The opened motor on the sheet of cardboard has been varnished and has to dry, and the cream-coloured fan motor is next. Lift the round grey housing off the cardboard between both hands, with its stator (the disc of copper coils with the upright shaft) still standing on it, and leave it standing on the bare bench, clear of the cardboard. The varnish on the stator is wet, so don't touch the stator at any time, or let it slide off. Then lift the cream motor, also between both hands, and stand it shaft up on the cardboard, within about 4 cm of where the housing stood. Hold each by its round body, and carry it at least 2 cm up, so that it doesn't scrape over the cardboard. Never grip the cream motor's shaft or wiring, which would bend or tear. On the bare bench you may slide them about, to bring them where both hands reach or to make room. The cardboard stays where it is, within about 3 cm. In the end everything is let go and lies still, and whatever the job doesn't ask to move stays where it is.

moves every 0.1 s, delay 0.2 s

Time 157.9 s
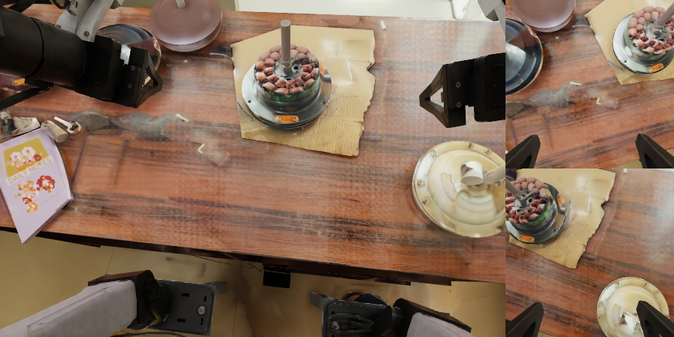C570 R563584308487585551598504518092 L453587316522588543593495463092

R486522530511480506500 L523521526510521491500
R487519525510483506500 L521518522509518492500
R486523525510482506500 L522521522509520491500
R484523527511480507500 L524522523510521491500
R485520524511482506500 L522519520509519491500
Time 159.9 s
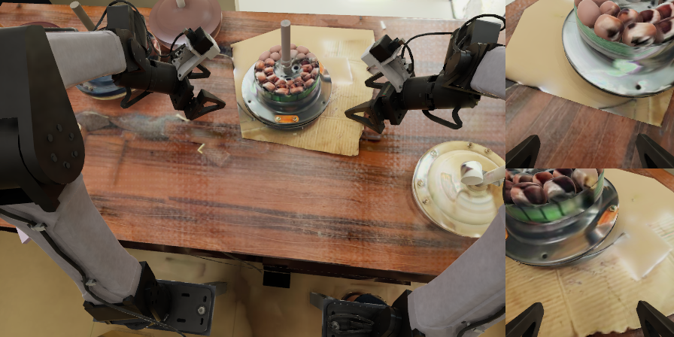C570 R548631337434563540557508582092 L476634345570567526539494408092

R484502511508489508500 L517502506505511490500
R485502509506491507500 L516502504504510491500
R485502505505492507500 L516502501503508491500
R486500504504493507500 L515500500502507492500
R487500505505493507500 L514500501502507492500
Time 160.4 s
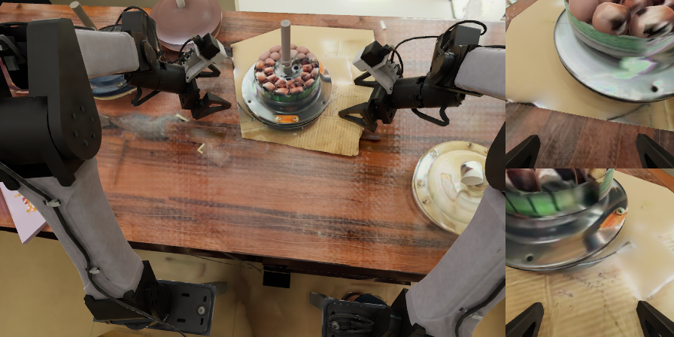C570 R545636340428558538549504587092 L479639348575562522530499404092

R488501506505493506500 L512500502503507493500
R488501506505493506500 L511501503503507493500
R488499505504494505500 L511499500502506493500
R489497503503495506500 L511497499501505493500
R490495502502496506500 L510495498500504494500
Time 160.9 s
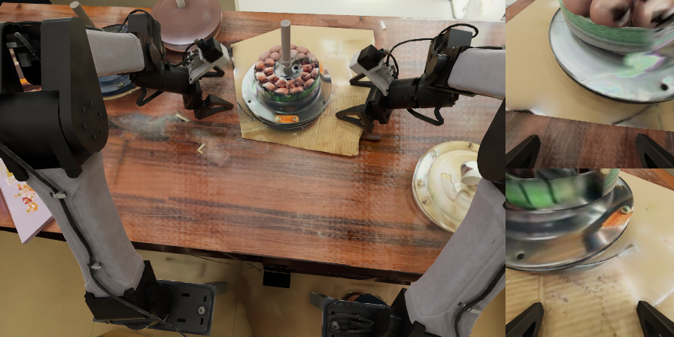C570 R544638341426557536545501589092 L480641350577561521525502403092

R490495502502496506500 L510495498499504494500
R490495502501496506500 L510495498499503494500
R490496501501497506500 L510496497499503494500
R490496500501497506500 L510497496498503493500
R490497499500497506500 L509497496498503493500
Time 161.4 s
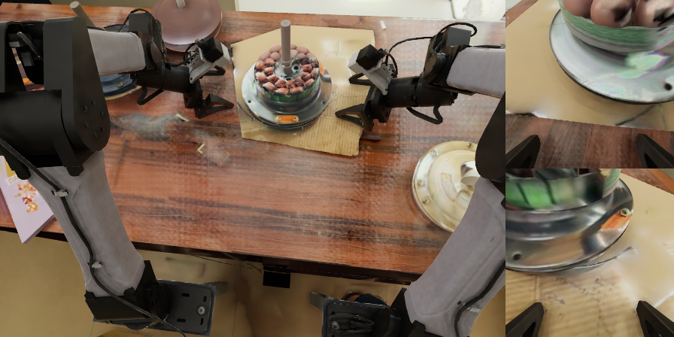C570 R544638342426556536543499590092 L481641350577560521524504403092

R489497499500497506500 L509497496498503493500
R489497499500497506500 L509497496498503494500
R489497499500497506500 L509497496498503494500
R490497499500497506500 L509497496498503494500
R490497499500497506500 L509497496498503494500
R491497499500497506500 L509497496498503494500
R492497499500497505500 L508497497498503494500
R493497500500498505500 L506497497499502495500
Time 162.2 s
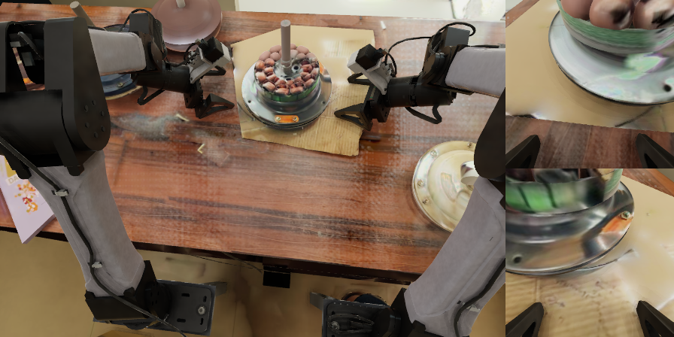C570 R543638342425555536543499590092 L481641350578559521523503403092

R493497500500498504500 L503498497499501497500
R494497500500498504500 L502498496
R494497500500498504500 L501499497
R494497500500498504500 L501500497
R494497500500498504500 L501500497
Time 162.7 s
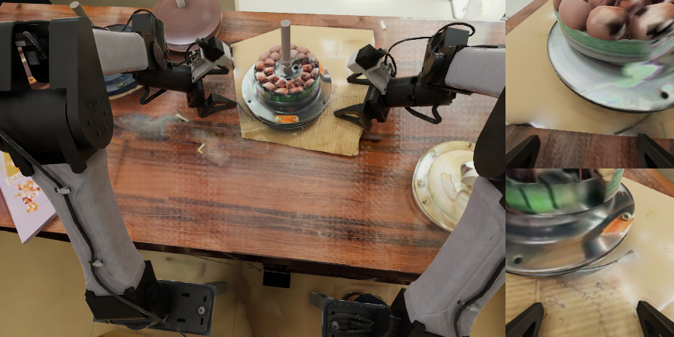C570 R543638342425555536542499591092 L483640351580556519522503402092

R494497500500498504500 L501500497
R494498499500498504500 L501500497
R495498498499499503500 L501500497
R497499497 L501500497
R498500497 L500500497
R498500497 L500501497
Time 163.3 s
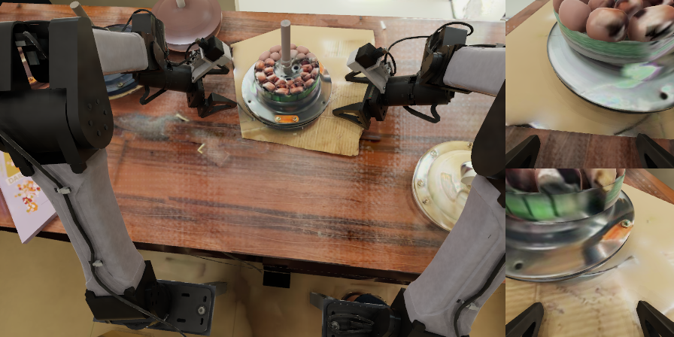C570 R542637343423553536541499591092 L483640351581556519521503402092

R499500497 L500501497
R499500497 L500501497
R499500497 L500501497
R499500497 L500501497
R499500497 L500501497
R499500497 L500501497
R499500497 L500501497
R499500498 L500501497
L500501497
L500501497
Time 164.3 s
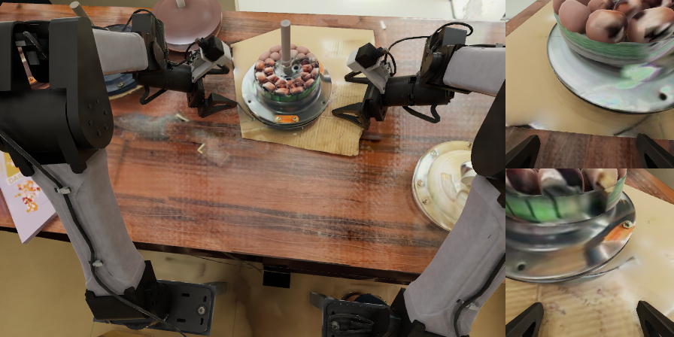C570 R542637343422552535541500591092 L483640351581556519521503402092

R497497494500499501500 L503498493
R494493490502498501500 L505495490501501501500
R489494490502497500500 L510493491
R485494491502496500500 L513488497504503501500
R482491495503495499500 L515484502506504501500
R480491497503495499500 L517485502505504501500
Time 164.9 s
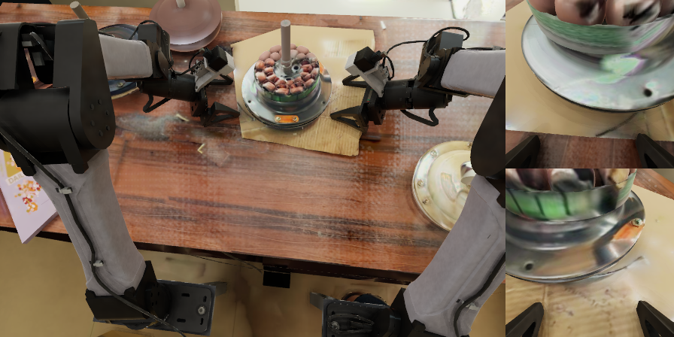C570 R540638341421552533540502592092 L485643345581556515519498402092

R480492497503495499500 L518486502505504501500
R482493497502495499500 L517487502505504500500
R488493498502497499500 L513487504505503500500
R491494498502498499500 L516488502504504500500
R493496499502498499500 L519489501504504500500
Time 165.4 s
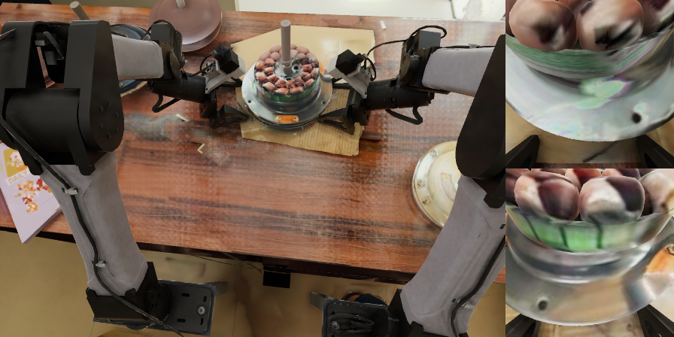C570 R532638339419552527533502594092 L490643343582556511515498401092

R492497499 L521489501504505500500
R494497499 L521489501504505500500
R496497499501499499500 L522489500504505500500
R498497500 L523489500504505500500
R498494501502499500500 L524487500505506499500
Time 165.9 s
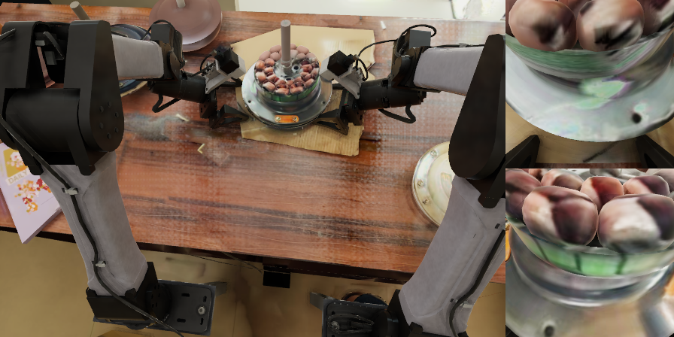C570 R528638339418552525530502595092 L490643343582556511515498401092

R497491501503499501500 L525484501506506498500
R497490502503499501500 L526483501506506498500
R498490502504499501500 L526482501506506497500
R498491502503499500500 L526482501506507497500
R499491502503499500500 L526482501506507497500
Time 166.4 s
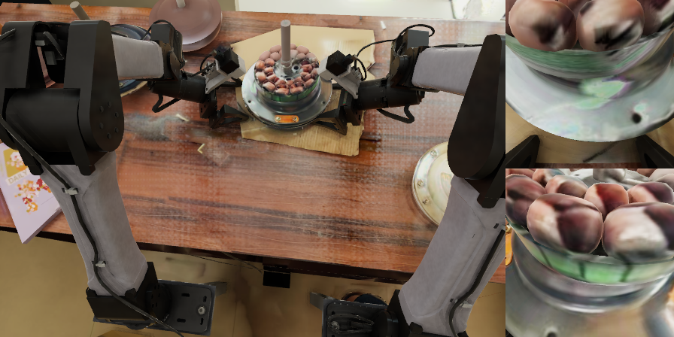C570 R527638338417551524529502596092 L490643343582556511515498401092

R499492502503500500500 L526482501506506497500
R500491502503500500500 L526482501506506497500
R500492502503500500500 L526482501506506497500
R500492502503500500500 L526482501506507497500
R500492502503500500500 L526482501506507497500
R500492502503500499500 L526482501506506497500
R500492503503500499500 L526482501506506497500
R500493502503500499500 L526482501506506497500
R500493502503500499500 L526482501506507497500
R501493503503500499500 L526482501506507497500
R501493503503500499500 L526482501506506497500
R500500500500500500500 L500500500500500500500
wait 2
L502499500
R501502499499500499500 L501502499500500501500
R503505499498501498500 L499504499499500502500
R504505499 L498504499
R506505500 L498504500
R510504501499503498500 L496503502499499502500
R514504502499504498500 L494502503500498502500
R519504503499505497500 L492501505500497502500
R523504504499506497500 L489500507500497502500
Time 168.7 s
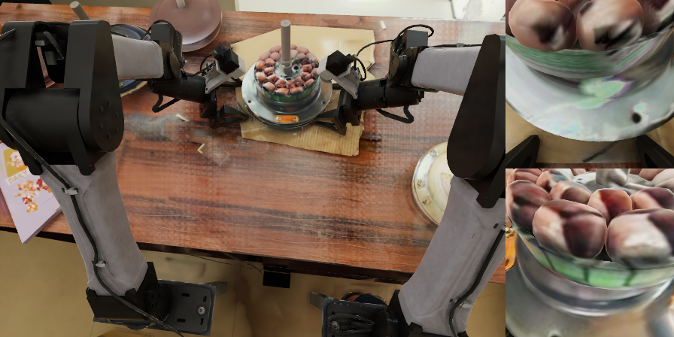C570 R527638338417550524529503596092 L490643343582556511515498401092

R527504505499507497500 L487498509501496502500
R529503505500507497500 L487497511501496502500
R522503504500506497500 L487497511502496502500
R520503504500505496500 L486495513502495502500
R519502504500505496500 L486494514502495502500
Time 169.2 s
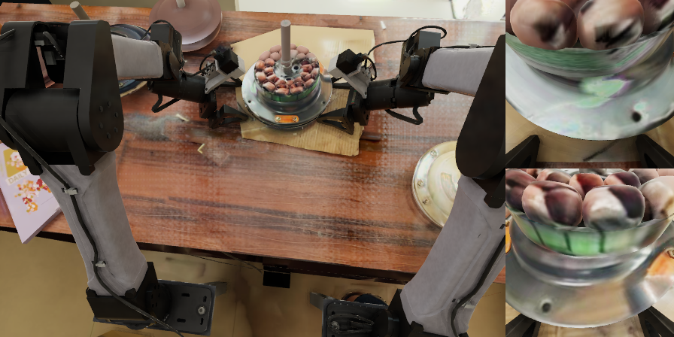C570 R532638339418550528534503594092 L490643343582556511515498401092

R520502504500505496500 L486494514503496502500
R521502504500505496500 L486492515503496501500
R521501505500505496500 L486491516503496501500
R519500505500505496500 L487491516503496501500
R517500505501504496500 L489491514503496501500
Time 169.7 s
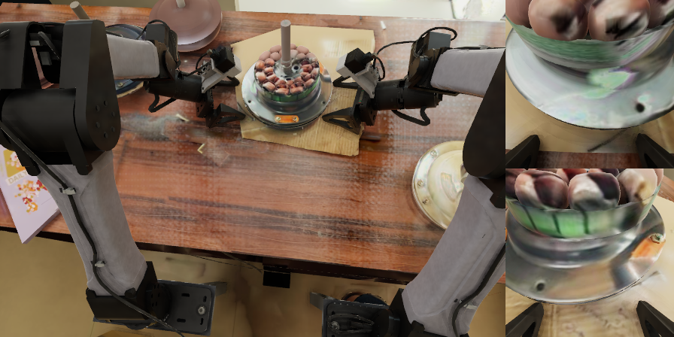C570 R536638340419550530536503593092 L488643344582556513517498401092

R516499505501504496500 L490492512503496501500
R515499505501503497500 L491492512503497501500
R513498505501503497500 L491491512503497500500
R512498504501503497500 L491491512503497500500
R511499503501502497500 L491491512503497500500
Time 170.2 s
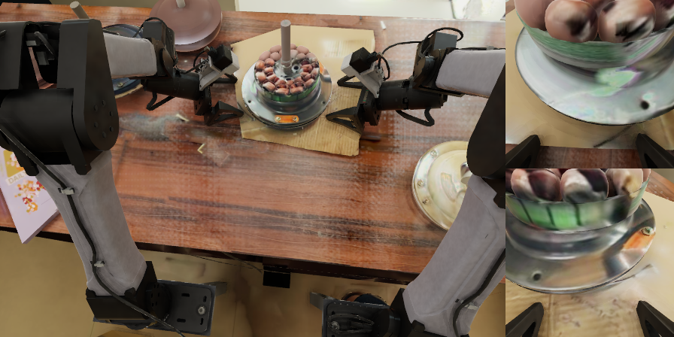C570 R538637340420550532538502592092 L487642346581556514518499402092

R510499503501502497500 L491491512504497500500
R510499503501502497500 L492491512503497500500
R511499503501502497500 L493492511503497500500
R510499503501502497500 L495492510503498500500
R510499503501502497500 L496492509503498500500
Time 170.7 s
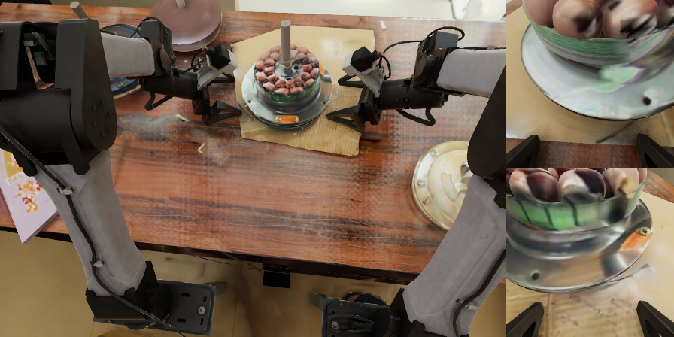C570 R538637340420550532538502592092 L486642346581556515519499402092

R510499503501502497500 L496492509503498500500
R510499503501502497500 L496492509503498500500
R510499503501502497500 L496492509503498500500
R510499503501502497500 L496492509503498500500
R508499503501502497500 L496492509503498500500
R504499502 L497493508503499500500
R502499501 L498494506
R502499501 L499495504
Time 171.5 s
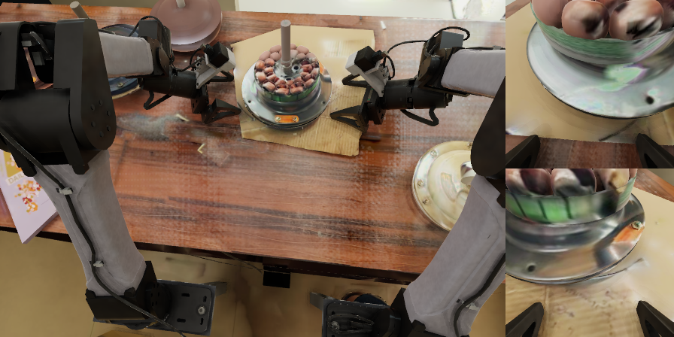C570 R540637341421551534540502592092 L485642347581556516520499402092

R501498501 L499496503
R501498501 L499496502
R501498501 L499496503
R501498501 L499496503
R501498501 L499496503
R501498501 L499496503
R501498501 L500497503
R501497501 L500497502
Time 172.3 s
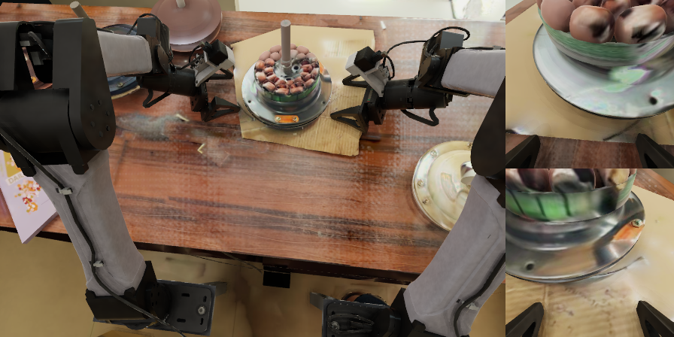C570 R541638341421552534540501592092 L485641348581556517520500402092

R500497501 L500497502
R500497501 L500497501
R500497501 L500497501
R500497501 L500497501
R500497501 L500497501
R500497501 L500497501
R500497500 L500497501
R500497500 L500497501
R500498500 L500497501
L500498501
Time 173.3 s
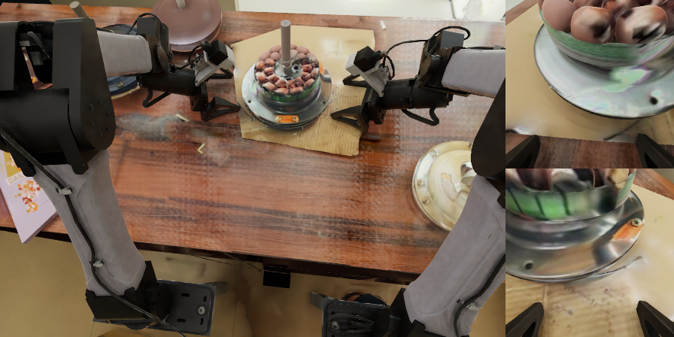C570 R541638341422552534540501592092 L485641348581556517520500402092

L500498501
L500498501
R497500500500499500500 L502498501502501501500
R495501500 L504497502503501502500
R490501499499497500500 L509497500502502502500
R487501499499496500500 L513498499502503502500
R482501498499495500500 L518498496502505501500
R476501498500494500500 L523498494502506501500
R472500498500493500500 L526498492501507501500
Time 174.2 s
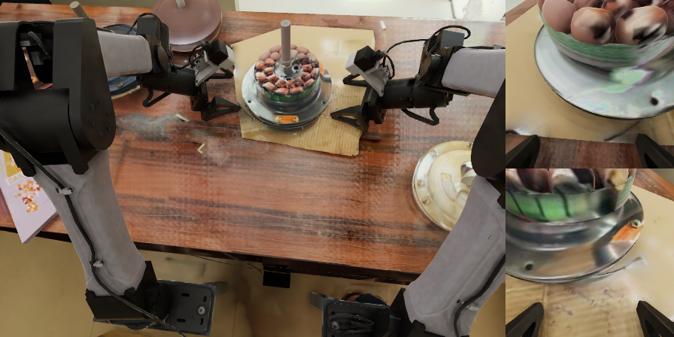C570 R540638341422552534540501592092 L486641348581556517520500402092

R474500497500493500500 L525498492501506501500
R480500498500495500500 L518498494501505501500
R485500498500496500500 L515499495501504501500
R486500498500496500500 L513499495501503501500
R486500498500496500500 L514499495501504500500
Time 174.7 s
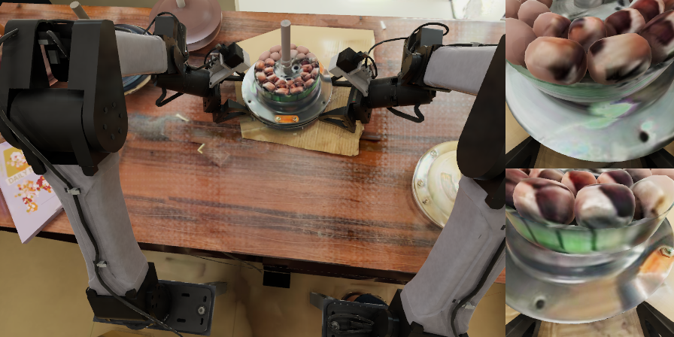C570 R533638340419552528533501594092 L493641346582556511513500401092

R488500499500497500500 L512499495500503500500
R489500499 L510499495
R491500499 L509499496
R491497499501497501500 L510496497501503499500
R490495500501497502500 L511494497502503498500
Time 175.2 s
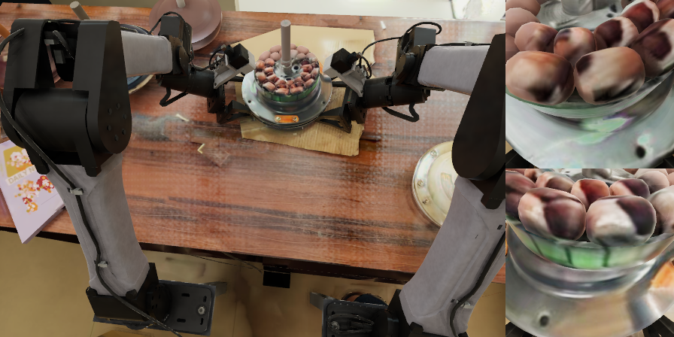C570 R530638340419552526531500595092 L495641345582556510511501401092

R490494500501497502500 L510493497502503498500
R490493501502497503500 L511492497502503498500
R491493501502497503500 L511492497502503498500
R491493501502498503500 L511492497502503498500
R491493501502497503500 L511492497502503498500
R491493501502497503500 L511492497502503498500
R491493500501497503500 L510493497502503498500
R491493501502498503500 L510493497502503498500
R491493501502498503500 L509493498501502498500
R491493501502497503500 L509493498501502498500
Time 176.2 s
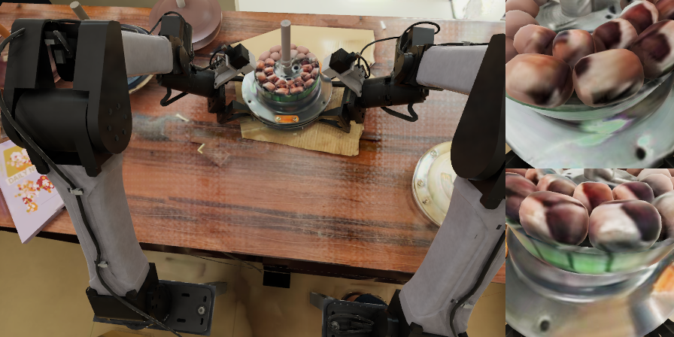C570 R530637340419552526531500595092 L496641345582556510511501401092

R491494500501497503500 L509493498
R491494500501497503500 L509493498
R491494501501497503500 L509493498
R491494501502498503500 L509493497
R491494501502498503500 L509494498
R491494500501497503500 L508494498
R491494500501497503500 L506494499
R491494500501497503500 L505494500
R491494500501497503500 L504494500
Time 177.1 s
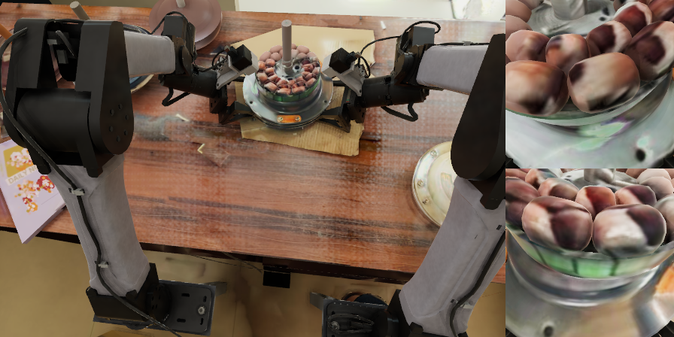C570 R530637340419552526531500595092 L497641344583556508509502400092

R491494500501498503500 L504494500
R491494500501497503500 L504494500
R491494500501497503500 L504494500
R491494500501497503500 L504494500
R491494500501498503500 L504494500
R491494500501498503500 L504494500
R492494500501498503500 L504494501
R494494501501498503500 L504494501
R494494501501498502500 L503495501
R494494501501498502500 L503495501
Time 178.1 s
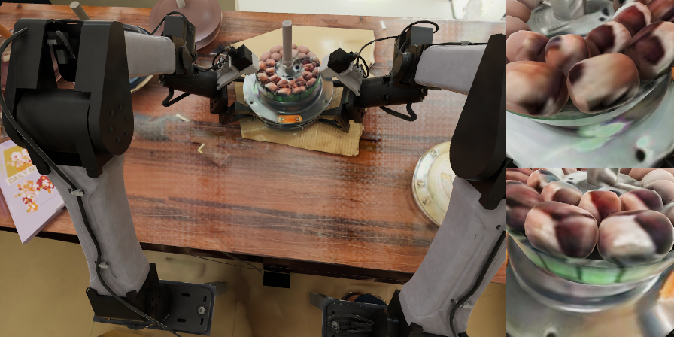C570 R529637340419552526530500595092 L497641344582556509509502400092

R494494501501498502500 L503495501
R494494501501498502500 L503494501
R494494501501498502500 L503495501
R495495500 L503495501
R496495500 L503495501
R496496500 L503494501
R496496500 L503495501
R496496500 L503495501
R496496500 L503495501
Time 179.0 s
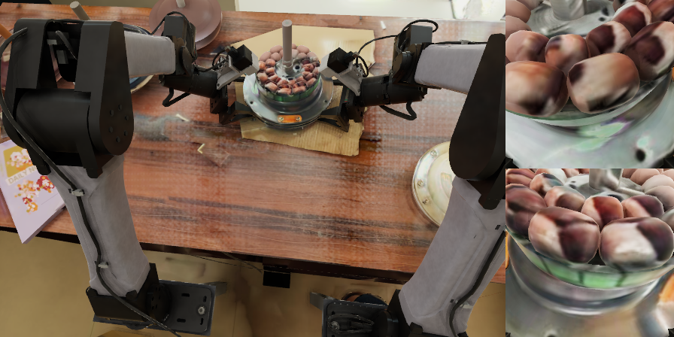C570 R529637340418552526529498596092 L497641344582556509509502400092

R496496500 L503495501
R496496500 L503495501
R496496500 L503495501
R496496500 L503494501
R494490502502499504500 L507489501502502496500
R492485504505498505500 L511484501504503494500
R492485503505498505500 L511484501504503494500
R493485503505498505500 L510484501504503494500
R493485503505498505500 L510484501504503494500
R493485503505498505500 L510484501504503494500
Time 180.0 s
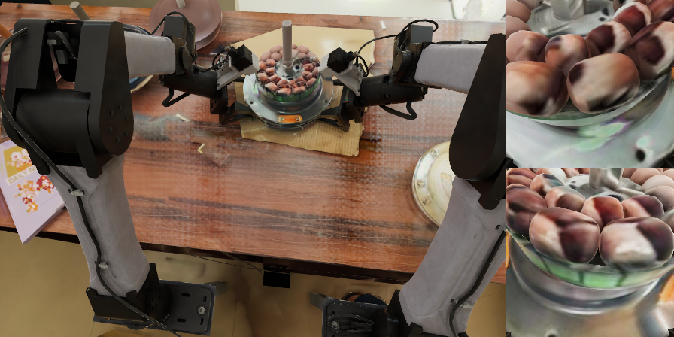C570 R529637340418552525529499596092 L497641344582556509510502400092

R493485503504498505500 L510484501504503494500
R493485503505498505500 L510484501504503494500
R492485503505498505500 L510484501504503494500
R492485503504498505500 L510484501504503494500
R492485504505498505500 L510484501504503494500
R493485504505498505500 L510484501504503494500
R492485503505498505500 L510484501504503494500
R492485503505498505500 L510484501504503494500
R493485504505498505500 L510484501504503494500
R492485504505498505500 L510484501504503494500
R492485504505498505500 L510484501504503494500
R492485503504498505500 L510484501504503494500
R492485504505498505500 L511484501503503494500
R492485504505498505500 L511484501503503494500
R492485503505498505500 L510484501503503494500
R492484504505498505500 L510484501504503494500
R492485504505498505500 L511484501504504494500
R492484504505498505500 L511484501504504494500
R492484504505498505500 L511484501504504494500
R492484503505498505500 L511484501504503494500
R492484504505498505500 L510484501504503494500
R492484504505498505500 L511484501504504494500
R492484503505498505500 L511484501503504494500
R492484503505498505500 L511484501503504494500
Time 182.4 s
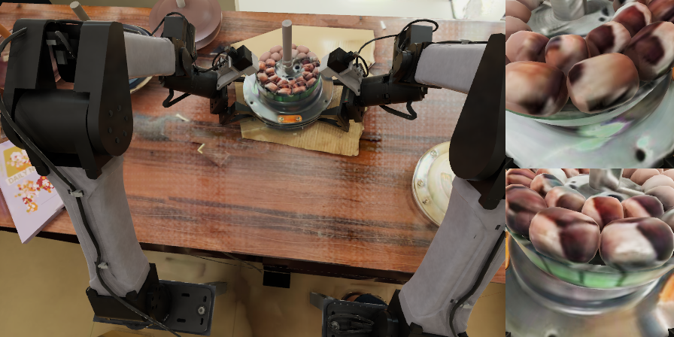C570 R529637340418552526529498596092 L497641344583556509510502401092

R492484504505498505500 L511484501503504494500
R492484504505498505500 L511483501504504494500
R492484504505498505500 L511484501504504494500
R492484504505498505500 L511484501503504494500
R492484504505498505500 L511484501503504494500
R492484504505498505500 L511484501504504494500
R493485503504498505500 L511484501504504494500
R493485503504498505500 L511484501503504494500
R492485503504498505500 L511484501504504494500
R493485504505498505500 L511484501504504494500
R493485503505498505500 L511484501504504494500
R493485503504498505500 L511484501503504494500
R492485503504498505500 L511484501503504494500
R492485503504498505500 L511484501504504494500
R492485503505498505500 L511483501504504494500
R491477504507497508500 L512475502506504491500
R489470504510496510500 L514467502509505487500
R489464504512495513500 L514460501510506484500
R489459504514495515500 L514454501512507480500
R489457503514495517500 L514452500512508479500
R488456502515495518500 L514450500512508478500
R488455502515494518500 L513448500513509477500
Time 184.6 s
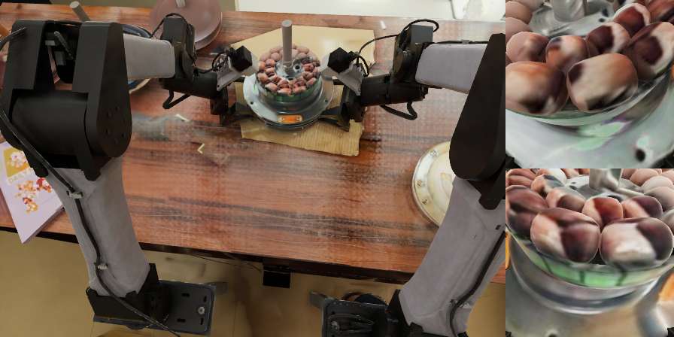C570 R529636340418551526529498596092 L497640344583554511512502401092

R488454501515494519500 L512446500514510477500
R488453501516494519500 L512444501515510477500
R488452501517494520500 L511443501516510476500
R488447500518494520500 L511437501519511475500
R488442501520493520500 L510430502521511475500
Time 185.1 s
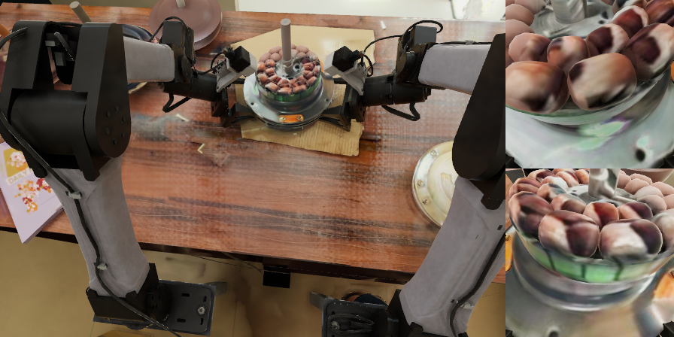C570 R529635340416547526529498596092 L498640343585551511513500401092

R485440499521493520500 L509429500523512475500
R484439497521492520500 L509428498524512474500
R483442492521493518500 L507430493524512475500
R482443489521493516500 L506433490524511476500
R480443483521493515500 L504435484523511477500
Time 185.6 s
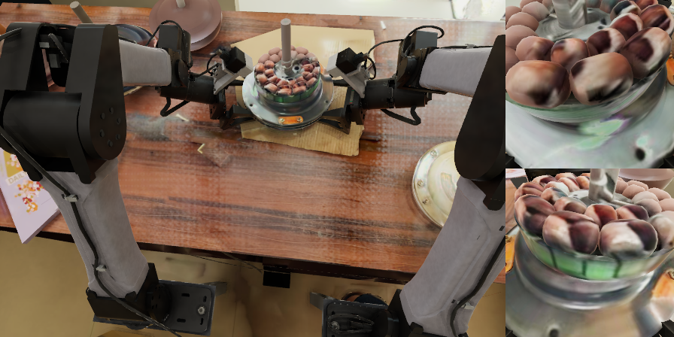C570 R528634338413542526529500596092 L497638341588547511513498401092

R479443480522492515500 L503436480522511478500
R477444476522492515500 L501438476521510478500
R476445473522492516500 L500440471520510478500
R475447469522491516500 L499442467520509478500
R475448467522491516500 L498445465519509479500
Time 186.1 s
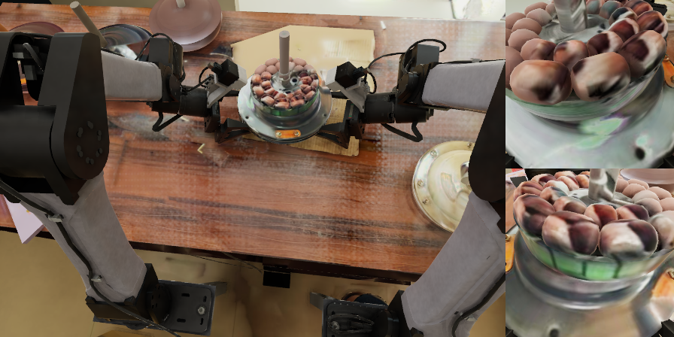C570 R526632328413542526529501596092 L495635331589545511514498401092

R476449465523491516500 L498447463519508479500
R477450464523491516500 L498450462519508479500
R479452476522491516500 L501453474518508479500
R480455476521492517500 L501457474517508479500
R481459471520492517500 L501461470516507480500
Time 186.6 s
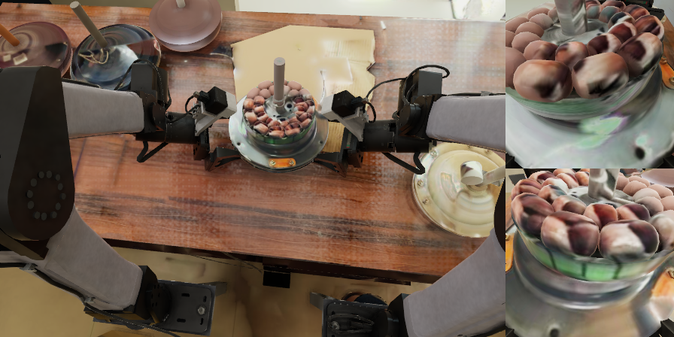C570 R523629312412541525528501596092 L492632315589544513515499401092

R482460473519492517500 L502463472514507480500
R482461470517493518500 L502464469513506480500
R483461468517493518500 L502465468513506480500
R484462474517493518500 L504465473512506480500
R485463471516494519500 L504467470511505480500
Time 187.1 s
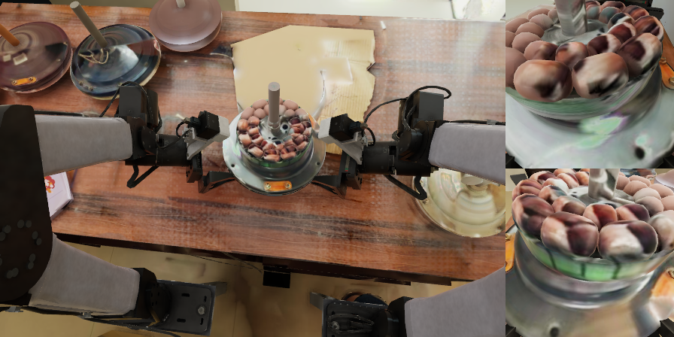C570 R521628301412541524526500597092 L489631304589544514515501401092

R486464469516494519500 L504469468510505481500
R486467462515495518500 L503472461509504482500
R487469462514495517500 L503473460508504482500
R488472466513496516500 L504475464507503483500
R488475468511496516500 L505477468507503483500
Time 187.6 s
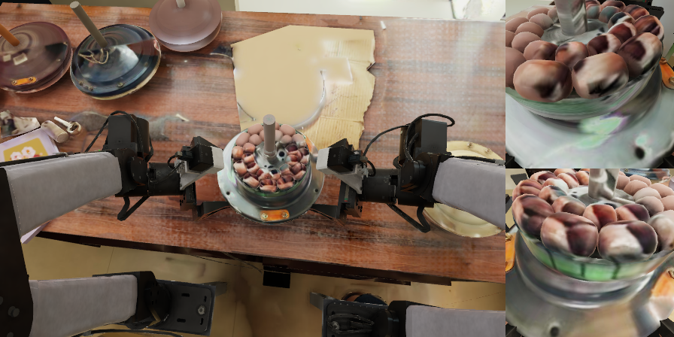C570 R519628288412541523525498597092 L488630291588544516516504401092

R487481472508496515500 L507480471505503484500
R486487475505496515500 L509483473503504485500
R486493479502496513500 L510490477499504486500
R486496482500497513500 L511496479495504487500
R486497487501497512500 L511498485496504488500
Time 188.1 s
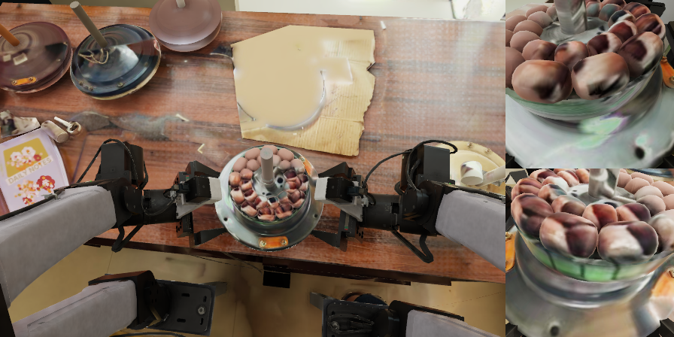C570 R519630278413544522523497597092 L487632280587545517517505402092

R485497493502497511500 L512500490497504489500
R484498496502497511500 L512501493498504490500
R483497497502497512500 L512501494499504491500
R482495498502497513500 L513498495499504491500
R482492499503497514500 L513497495499505490500
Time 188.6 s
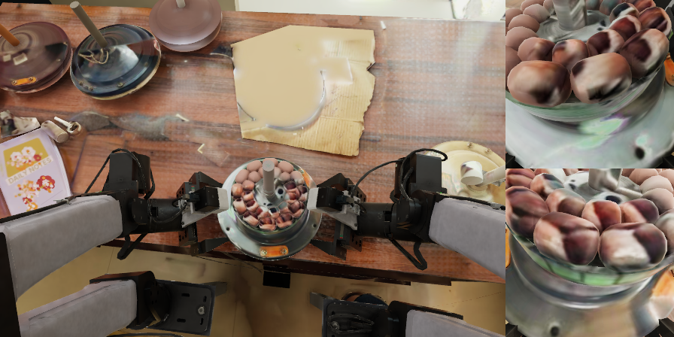C570 R519637275418553520523499597092 L486639278584553515517502401092

R485495497500498512500 L512495496499504491500
R488497494498499510500 L511494496500504491500
R489498492497499508500 L509495495500504492500
R490500490496499507500 L507497494499504494500
R492503489495500505500 L505500493499504496500
